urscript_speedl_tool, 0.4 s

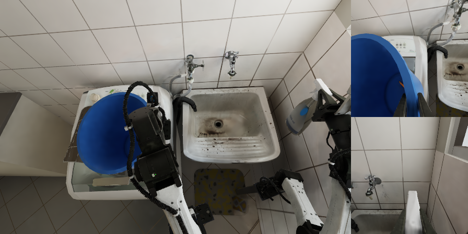R 439 488 310, 2 0 100, 100 0 -2, 18. L -127 497 246, -22 61 76, 97 22 11, 14. Camera 1217, -9 89 45, 100 10 0

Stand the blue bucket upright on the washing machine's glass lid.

speedl(in_tool([0.000, 0.000, 0.000, 0.00, 0.00, 0.00]), a=5) # right
rq_move(253) # right
speedl(in_tool([0.001, 0.001, -0.001, 0.00, 0.00, 0.00]), a=5) # left
rq_move(255) # left
